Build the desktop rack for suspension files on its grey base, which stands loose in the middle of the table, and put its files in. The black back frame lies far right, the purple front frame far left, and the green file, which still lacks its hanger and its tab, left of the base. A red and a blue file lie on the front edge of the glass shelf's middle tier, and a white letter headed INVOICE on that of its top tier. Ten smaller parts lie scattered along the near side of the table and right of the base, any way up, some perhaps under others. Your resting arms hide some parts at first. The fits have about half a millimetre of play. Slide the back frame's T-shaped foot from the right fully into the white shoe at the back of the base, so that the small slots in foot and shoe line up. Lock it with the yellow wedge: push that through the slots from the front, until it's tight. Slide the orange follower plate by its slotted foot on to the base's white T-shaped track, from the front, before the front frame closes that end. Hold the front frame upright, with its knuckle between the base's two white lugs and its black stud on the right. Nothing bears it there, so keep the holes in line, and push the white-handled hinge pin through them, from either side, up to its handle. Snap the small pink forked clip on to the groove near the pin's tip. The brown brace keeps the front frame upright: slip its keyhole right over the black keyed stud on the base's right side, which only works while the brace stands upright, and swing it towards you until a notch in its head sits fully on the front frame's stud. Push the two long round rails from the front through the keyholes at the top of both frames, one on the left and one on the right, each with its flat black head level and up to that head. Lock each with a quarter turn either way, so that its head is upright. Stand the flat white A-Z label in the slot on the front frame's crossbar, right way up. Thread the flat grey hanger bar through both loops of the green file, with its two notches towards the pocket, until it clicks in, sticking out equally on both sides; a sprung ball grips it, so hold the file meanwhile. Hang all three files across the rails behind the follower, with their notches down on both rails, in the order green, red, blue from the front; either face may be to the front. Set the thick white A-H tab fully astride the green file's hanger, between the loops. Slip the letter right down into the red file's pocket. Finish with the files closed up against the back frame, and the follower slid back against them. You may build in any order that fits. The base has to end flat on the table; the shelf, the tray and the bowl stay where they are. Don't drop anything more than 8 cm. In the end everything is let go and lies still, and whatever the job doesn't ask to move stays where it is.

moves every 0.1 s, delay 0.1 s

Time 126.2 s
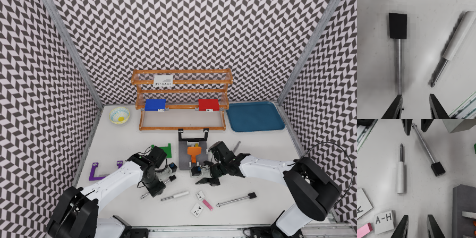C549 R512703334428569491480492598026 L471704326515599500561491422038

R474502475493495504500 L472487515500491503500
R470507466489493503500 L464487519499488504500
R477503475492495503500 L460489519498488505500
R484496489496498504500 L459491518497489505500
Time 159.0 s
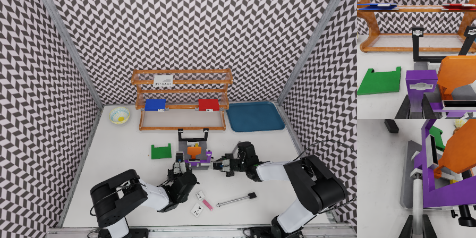C549 R534707357423556531500451587013 L496692358500526597600500500016

R495498501
R494498501
R493498501
R492498501
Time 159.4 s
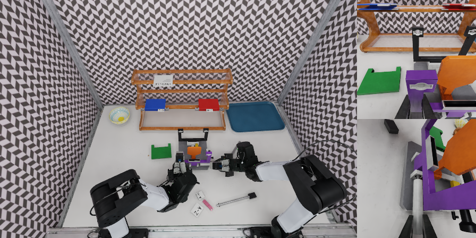C549 R534707357423556531500451587013 L496692358500526597600500500016

R492498501
R493499500
R494501500501500500490
R495501500
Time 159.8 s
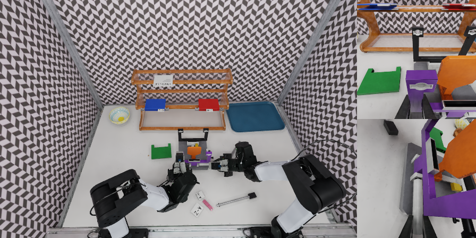C549 R533707357423556531500451587013 L496692358500526597600500500016

R496500500
R497500500
R498501500
hold
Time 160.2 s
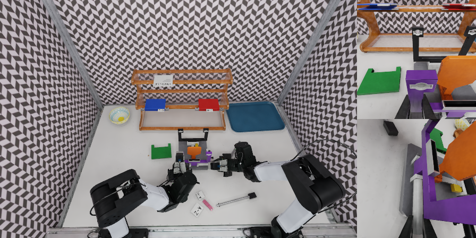C549 R532707357423556532500451587013 L496692358500526597600500500016

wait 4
R498500500
hold
hold
hold
R499500500500500500523
R501500500500500500523
R505498499500500500519
R511491501
R516487499
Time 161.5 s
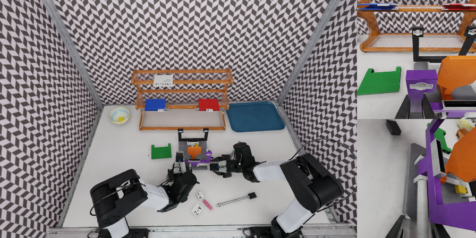C549 R531709356423557530499452588035 L496692358500526597600500500016

R519483497
R521479495503500502500
R521481491
R518489491498501499500
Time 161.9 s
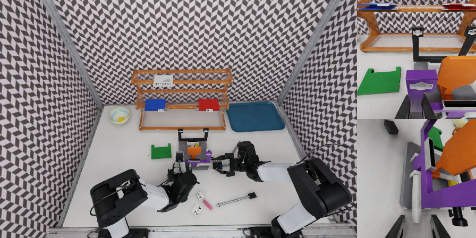C549 R535705357424557532500451587036 L496692358500526597600500500016

R514494493494503496500
R515498497491507492500
R518498505490511489500
R523497510490514486500
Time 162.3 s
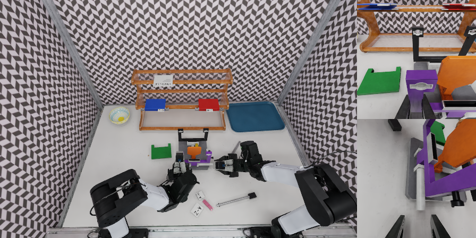C549 R539705355428562531501456590036 L496692358500526597600500500016

R527498509488515484500
R533501506487516482500
R537502504486516481500
R541504502485516479500
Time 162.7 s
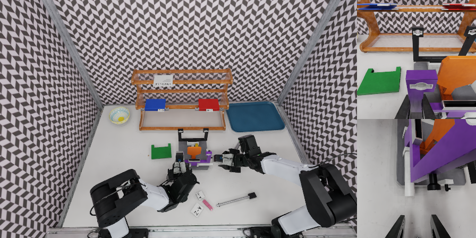C549 R544704359443575532506465593036 L496692358500526597600500500016

R543505501484516479500
R546508498484516478500
R549509495483515477500
R551508494483515476500
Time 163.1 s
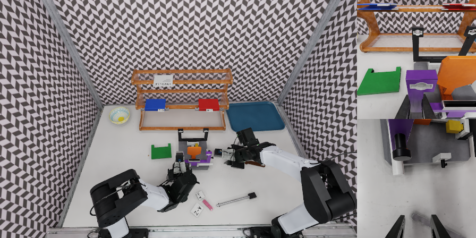C549 R552705362463589528512474596036 L496692358500526597600500500016

R552505494484514476500
R553503493485513476500
R554502491485512475500
R553500489484511475500
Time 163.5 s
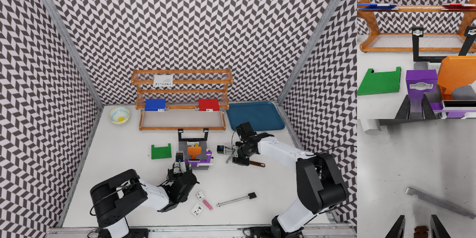C549 R564707364487597520518483597036 L496692358500526597600500500016

R553498488484510475500
R553496487485509474500
R551495485485508475500
R541495485488506480500
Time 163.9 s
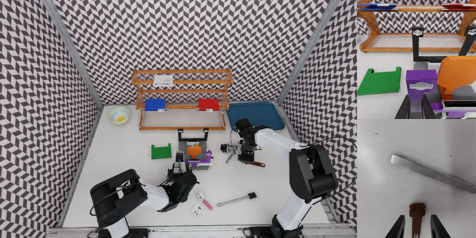C549 R575707364511599508522489597036 L496692358500526597600500500016

R537494485489505482500
R534492486490505483500
R532492488490504484500
R529492488491504486500
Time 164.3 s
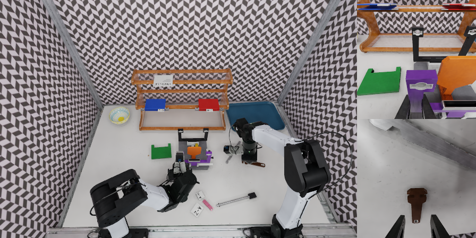C549 R582707363528596500524493597036 L496692358500526597600500500016

R527492487491503487500
R526492487491503488500
R525492488492503488500
R525492488491502488500
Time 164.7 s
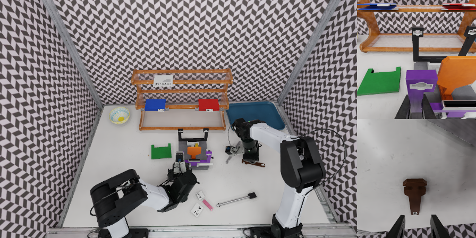C549 R586707363538592495524495597036 L496692358500526597600500500016

R524491488491502487500
R521491489493502490500
R518492488494502493500
R516492488495502495500
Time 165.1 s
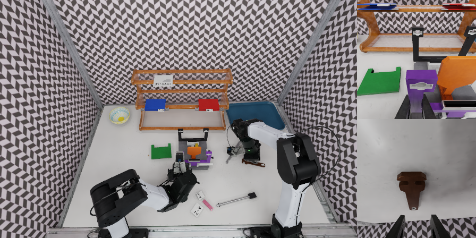C549 R589707362546589492524496597036 L496692358500526597600500500016

R514492489495502496500
R513493489495502497500
R513493489495502497500
R510494491496501498500
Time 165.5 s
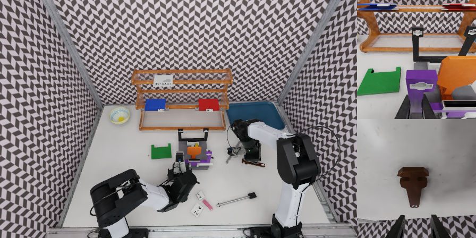C549 R591706362547588491525497597036 L496692358500526597600500500016

R507495494497501499500
R503496497
R501497499
R500497501
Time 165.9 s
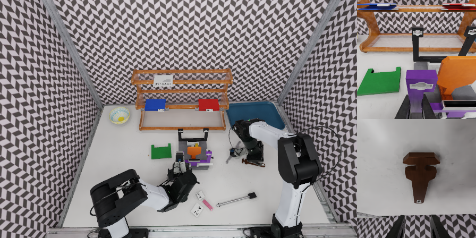C549 R593706359549586487526500597036 L496692358500526597600500500016

R499498502
R499498502
R499498502
hold
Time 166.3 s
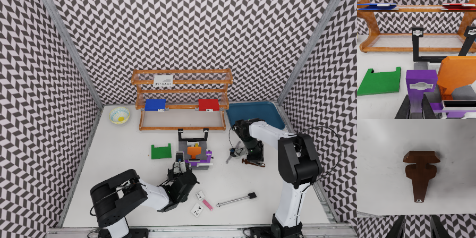C549 R593705360549586487526500597036 L496692358500526597600500500016

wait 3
R501506500
R502511500501501500500
R503516500
R503518499
R502518499499501499500
R501518499
